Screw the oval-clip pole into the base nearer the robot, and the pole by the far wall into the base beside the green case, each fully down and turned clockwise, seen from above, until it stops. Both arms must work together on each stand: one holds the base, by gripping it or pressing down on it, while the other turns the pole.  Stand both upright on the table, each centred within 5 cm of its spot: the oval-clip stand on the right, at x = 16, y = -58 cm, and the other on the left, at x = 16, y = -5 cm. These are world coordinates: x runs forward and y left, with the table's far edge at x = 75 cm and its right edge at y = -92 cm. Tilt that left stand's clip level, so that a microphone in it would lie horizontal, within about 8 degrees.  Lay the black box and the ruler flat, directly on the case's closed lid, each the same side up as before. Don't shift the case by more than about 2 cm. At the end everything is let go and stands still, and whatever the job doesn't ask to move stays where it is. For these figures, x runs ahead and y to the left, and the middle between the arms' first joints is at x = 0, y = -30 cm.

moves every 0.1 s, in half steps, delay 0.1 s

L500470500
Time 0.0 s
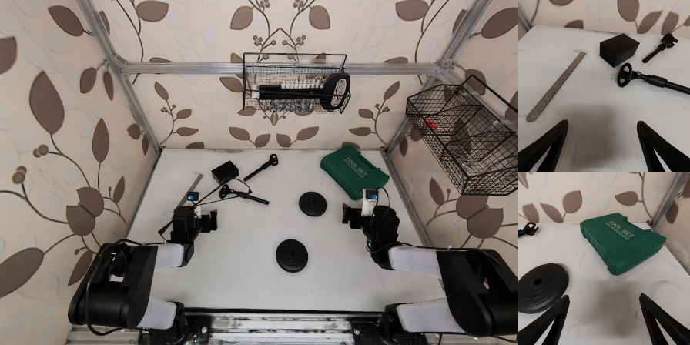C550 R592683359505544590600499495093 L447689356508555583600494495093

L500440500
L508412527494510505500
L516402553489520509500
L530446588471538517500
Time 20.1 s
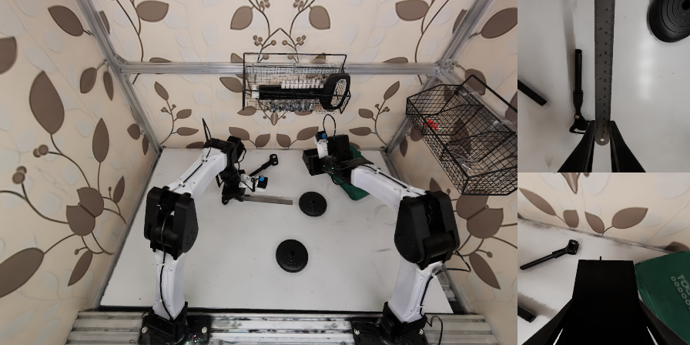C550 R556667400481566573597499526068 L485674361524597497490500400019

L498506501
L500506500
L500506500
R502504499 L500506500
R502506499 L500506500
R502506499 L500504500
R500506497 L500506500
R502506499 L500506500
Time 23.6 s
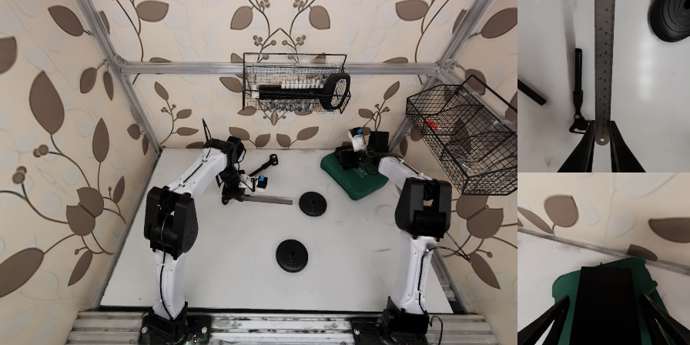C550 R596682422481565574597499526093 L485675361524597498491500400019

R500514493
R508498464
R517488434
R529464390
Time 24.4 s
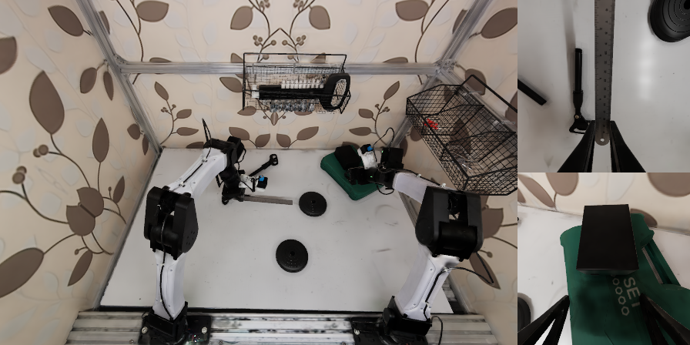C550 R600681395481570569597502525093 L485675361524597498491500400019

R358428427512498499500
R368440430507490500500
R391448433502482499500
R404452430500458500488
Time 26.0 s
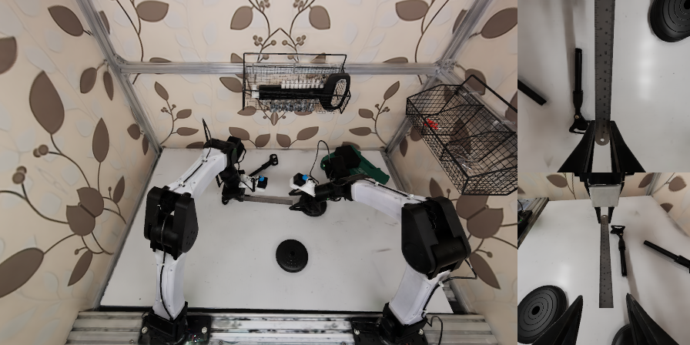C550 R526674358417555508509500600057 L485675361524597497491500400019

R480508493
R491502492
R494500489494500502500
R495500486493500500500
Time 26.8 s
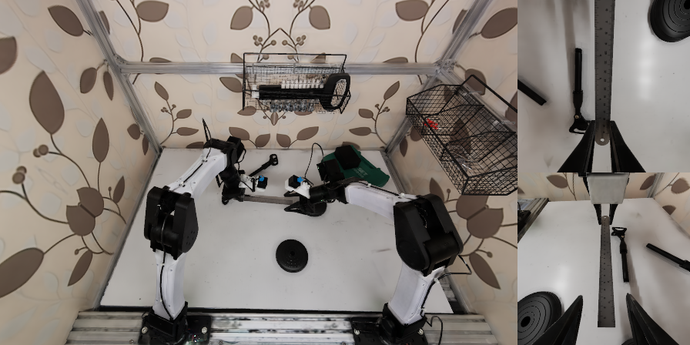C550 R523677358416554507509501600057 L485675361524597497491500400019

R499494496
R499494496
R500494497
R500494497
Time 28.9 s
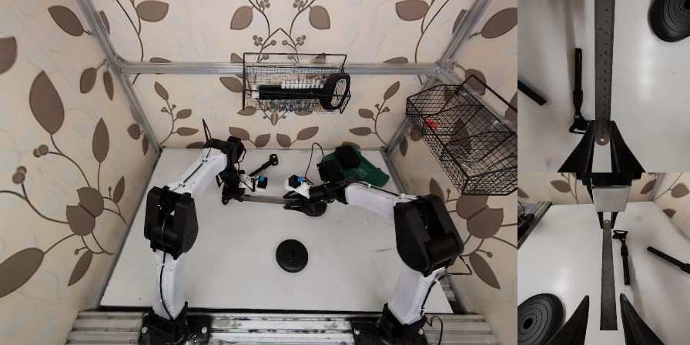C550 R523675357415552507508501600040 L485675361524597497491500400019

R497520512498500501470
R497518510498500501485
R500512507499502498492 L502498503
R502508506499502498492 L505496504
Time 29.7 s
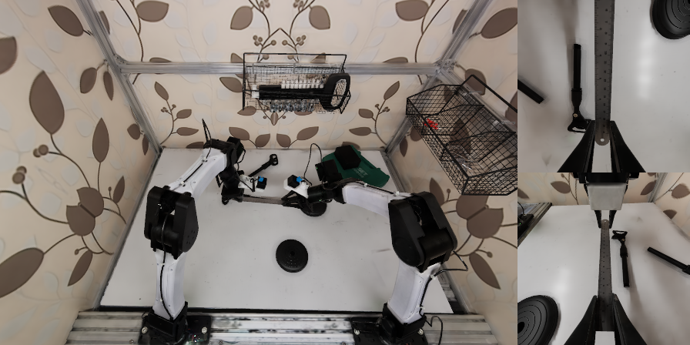C550 R522677359414551506507501600019 L483676361522597497492499400019

R504506499 L504494499
R504506499 L504494499
R503506498 L504494499
R503506498 L504496499
R503506498 L504496499
R503506498 L503496500
R503506498 L503496500
R503506498 L503496500
R503504498 L504496499
R503504498 L504496499
R503504498 L503496500500502497528
R502504499 L503496500500500497528
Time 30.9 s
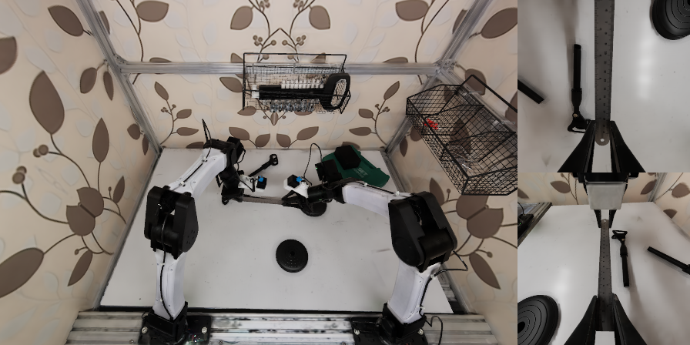C550 R522678359415552506508502600019 L484676361524597497492498400027

L498496501500500500519
R494488502505498506490 L490500500502498506500
R492484503506498508490 L487500503502498509500
R492484503506498508490 L487502503502498509500
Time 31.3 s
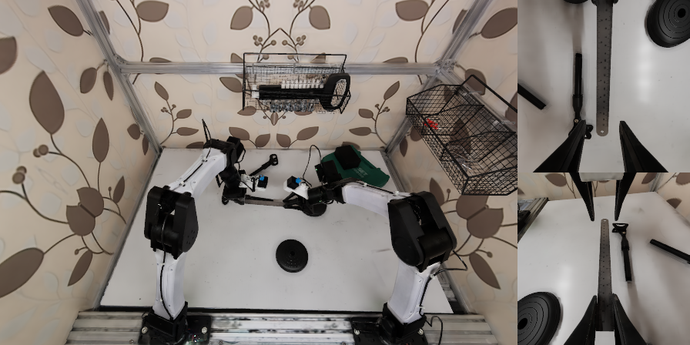C550 R523680358417555506510504599019 L486675361528596496491499400045

R494484502506496508490 L487500503502498509500
R494484502505496506490 L488500501500498507500
R494486499504496505490 L471474502
R496490498504498505490 L452450504
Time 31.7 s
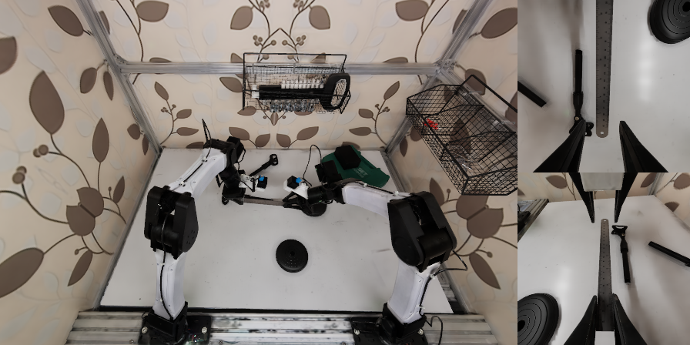C550 R522679359416553506509503600019 L485675362525597497491499400045

R528478497 L457446510
R561468494 L464458512
R608454496502508503490 L484482505494502502500
R643440496506516505490 L497506500490504503500
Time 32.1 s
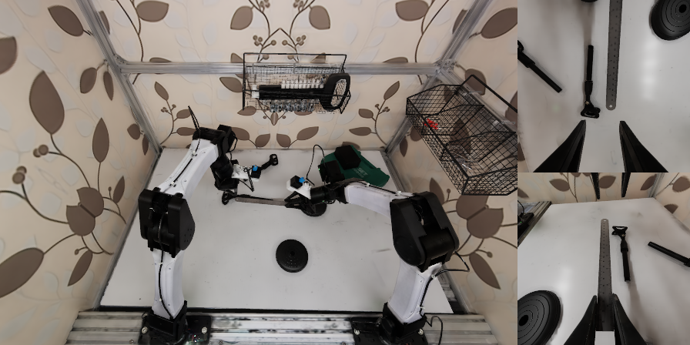C550 R529677359415552508511503599019 L480662366526597504492506400045

R658444500509530511490 L501526502485502504500
R658454505511538517490 L504532505485502504500
R653464512511544521490 L508532507488502501500
R649462524517548525490 L512530506489502499500
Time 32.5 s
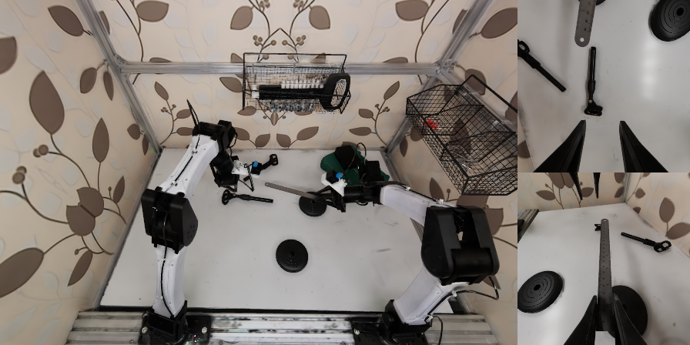C550 R557671361415545529533501595019 L480663367525597501492504400045

R648454533521550527490 L532546503488504491500
R649446537522552529490 L555564503489506486500
R651444543523552527490 L573580500489508479500
R654448546523554527490 L586588500488508474500
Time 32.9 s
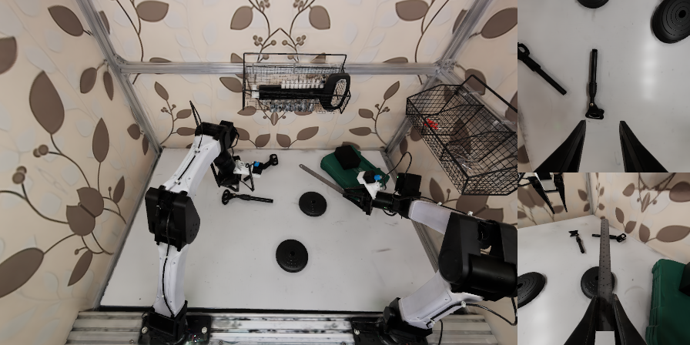C550 R583668366424531557560502580019 L484666368528596500490503401045

R648460558522560519490 L589590505489506473500
R643476569516566511490 L588588513491504472500
R639496580509574506490 L581586526492502476500
R643508585505580504490 L575584538491502479500
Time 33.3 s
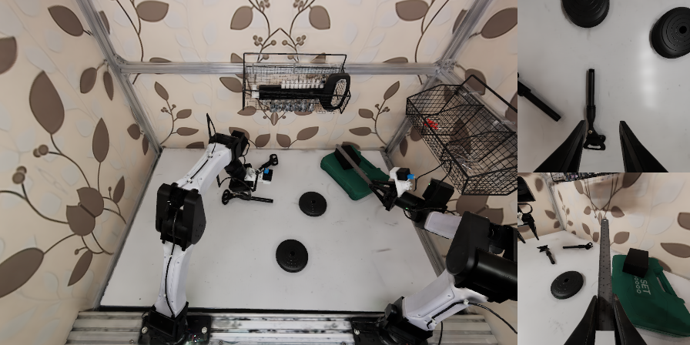C550 R606665374443520579581502558019 L495676369537593496485502401045

R626522590496576498490 L560576545492500486500
R613530592487568493490 L548560544494498489500
R579534593476550485490 L532538526494498492500
R548546586467534483490 L523526507492498493500
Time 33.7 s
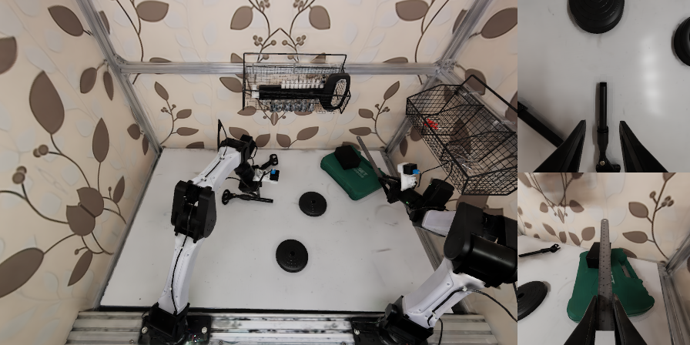C550 R621670386468525591595503532019 L501684376541591496485503401045

R516568576455522484490 L516524495491498494500
R503590566447516483490 L514526489489500496500
R506594544453514485490 L513528487489500496500
R511586524463512488490 L514528489489500496500
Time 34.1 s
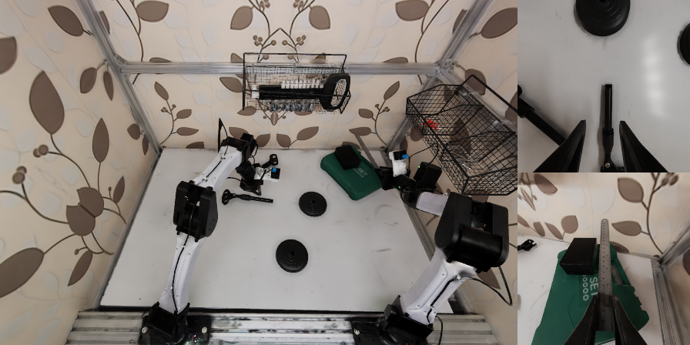C550 R619677398474543586596502528019 L502683377542591497485504401045

R516570508474510489490 L510526490489500496500
R500500500500500500490 L500500500500500500500
R500500500500500500490 L500500500500500500500
R504498502 L498492501
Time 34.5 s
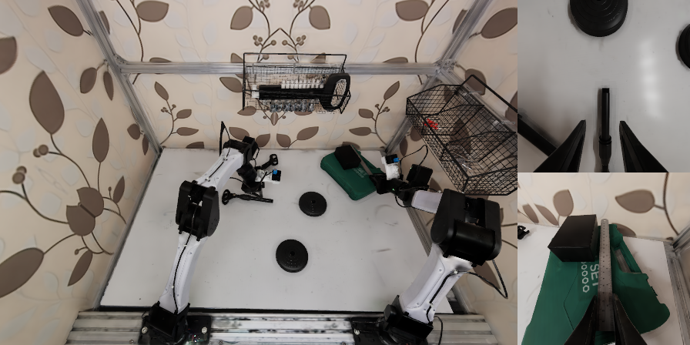C550 R618684395472550582596507528019 L503687376543590494485500401045

R505498504 L498492501
R505498504 L498492501
R505498504 L498490501
R508498504 L498490501
R509500506499504496490 L498492501
R512504506500504493490 L498492501
R513508507497504490490 L498492501
R517512509496504485490 L498492501
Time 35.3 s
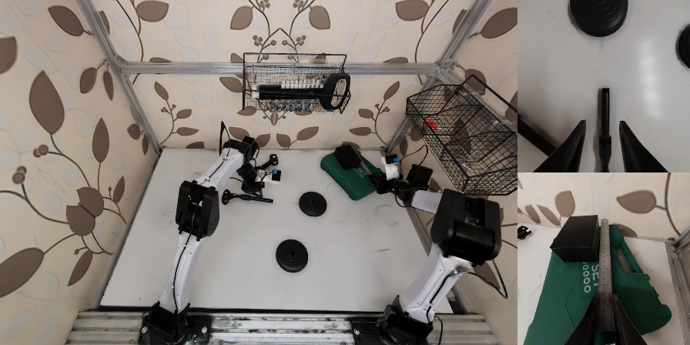C550 R618684395472550582596507529019 L503687376543590494485500401045

R519514511495502484490 L498492501
R518514514496502485490 L498492501
R516514511496502488490 L498492501
R513514507497504490490 L498492501
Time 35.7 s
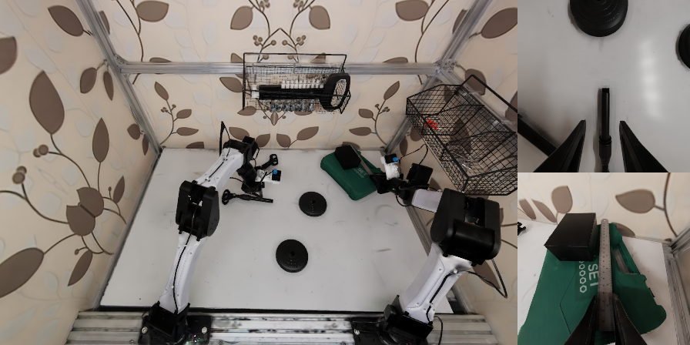C550 R619685396474551582596503529019 L503687376543590494485500401045

R510512507497504492521 L498492501
R510508507498504494521 L498492501
R509508508498504494515 L498492501
R508508507498502494500 L498494501
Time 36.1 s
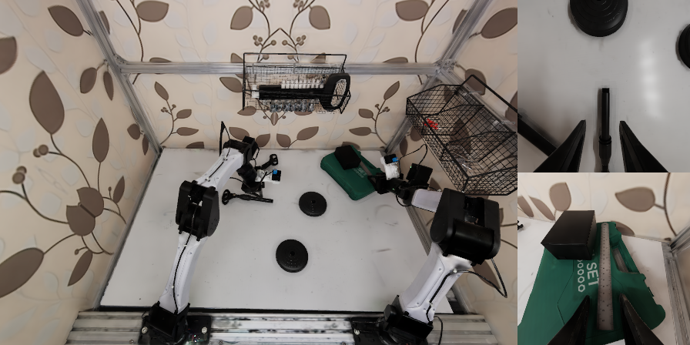C550 R619685396475552582596502528039 L503686376543590494485500401045

R508508507 L498494501
R505506506
R503504508
R503502508
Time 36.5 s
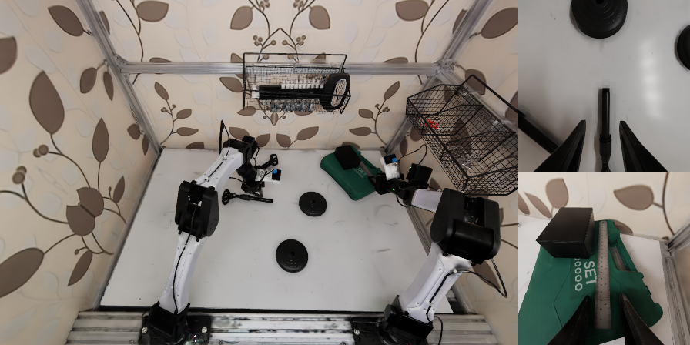C550 R620686396476553581596500528039 L503685376543590494485501401045

R505490496
R500500500
hold
R499500498
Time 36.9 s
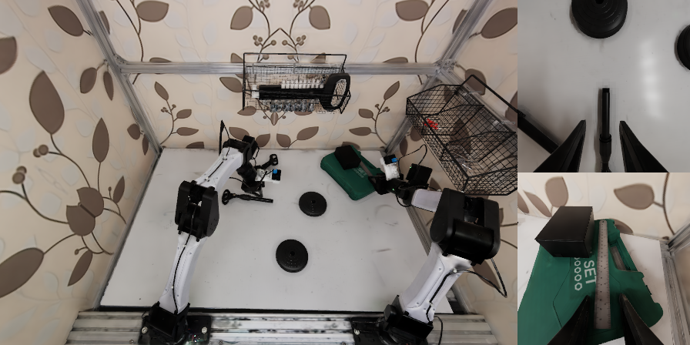C550 R620686396476553581596500528039 L503685376543590494485501401045

R499502496
R498502494
R496510501
R496504505503500500500
R498498507506502501500
R497488512510502500500
R498478514513502500500
R495470516515502503500
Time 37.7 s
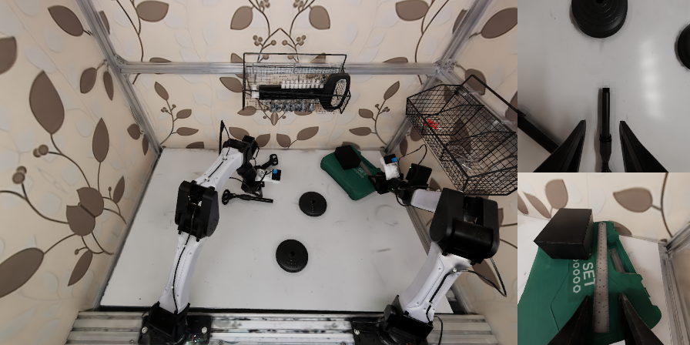C550 R620685397477551583596498528039 L503685376543590494485501401045

R494466515515504503500
R455464494514502505500
R421460472510500507500
R392456451509498508500
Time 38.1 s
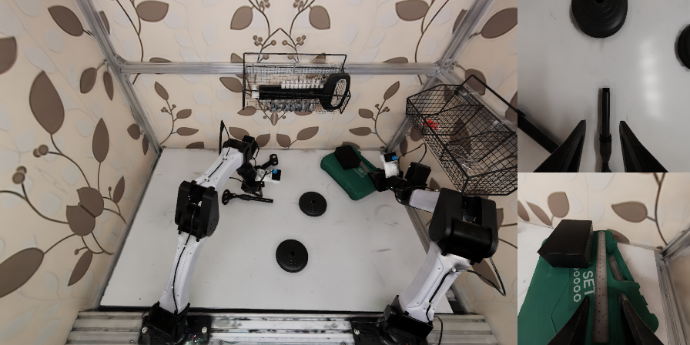C550 R616685397476548584596499528039 L503685376543590494485501401045

R391430453513500507500
R399418454514502512500
R407422451509502516500
R405428435493502530507
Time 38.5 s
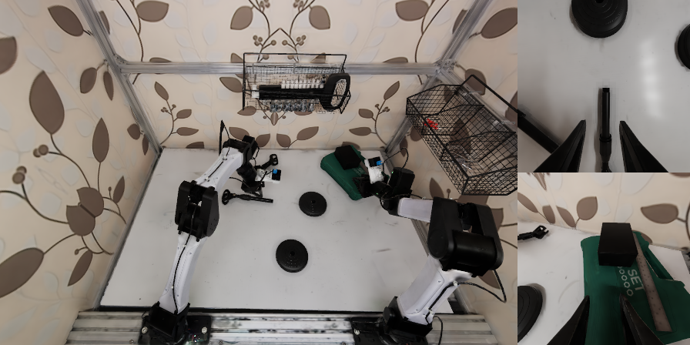C550 R596678389471546584595502532039 L503685376543590494485501401045

R401432420480500543507
R394434405465500552509
R387446392454498558506
R380458383441498561508
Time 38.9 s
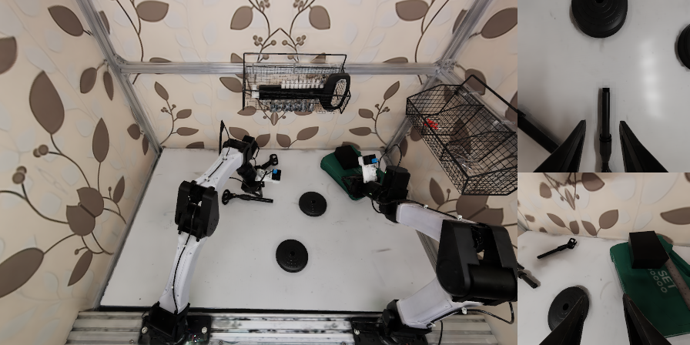C550 R580665378460546580592523533051 L503685376543590494485501401045

R380470376433498561506
R381474374427498559509
R382466376425500557506
R383452380426502554508
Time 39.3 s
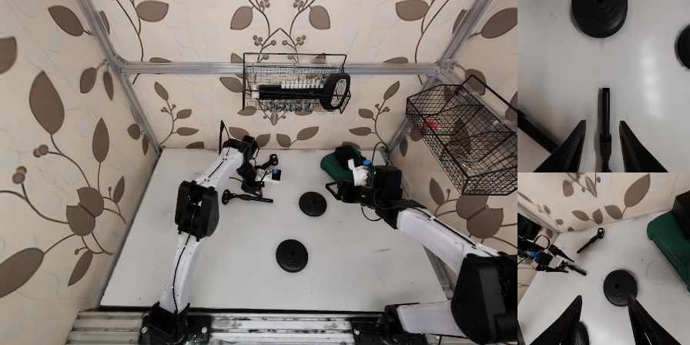C550 R560660362444555562580555523062 L503685376543590494485501401045

R384446382426504552506
R387442382424504546509
R389444381422506542506
R406450393428506535506
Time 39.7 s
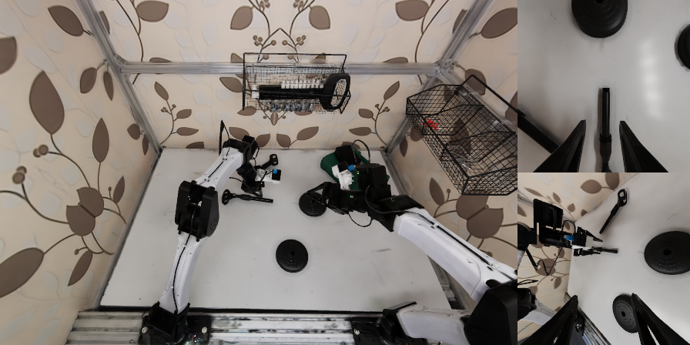C550 R540652346431560541566575502073 L503685376543590494485501401045

R425456406436508529500
R463470438456510518500
R486478463473508513500
R500482480486506508500
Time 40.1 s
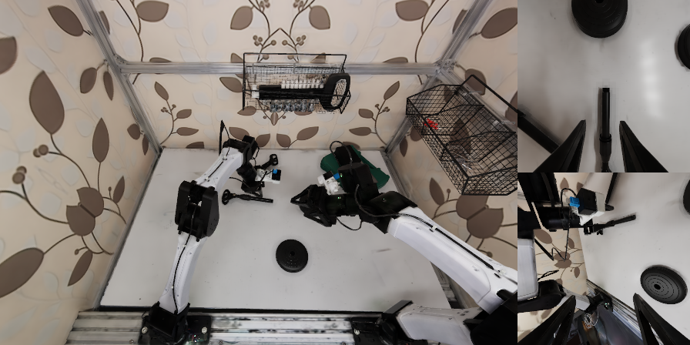C550 R530649336426562528559579481076 L503685376543590494485501401045

R502480486495504506500
R501478489498502507500
R501476489
R501478492
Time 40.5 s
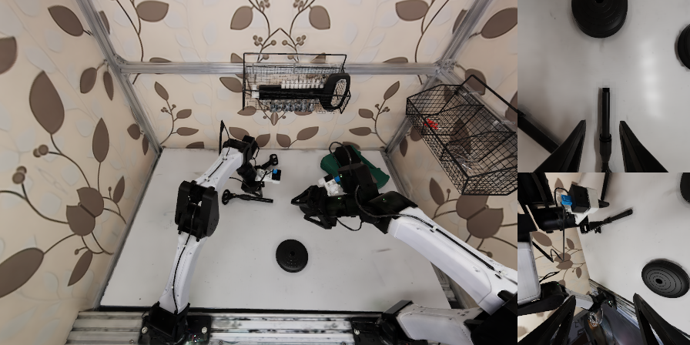C550 R530649335426562527557579477076 L503685376543590494485501401045

R501484494
R500494497
hold
hold
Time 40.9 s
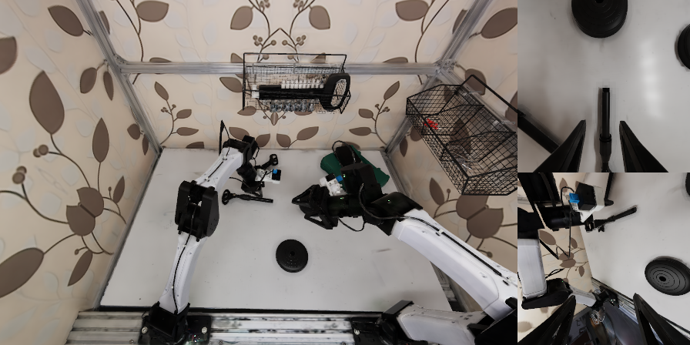C550 R530647334425560527556580478076 L503685376543590494485501401045

hold
L500518497500500503500
L500536497498500507500
L499558496499500511493
L500572497500500513493
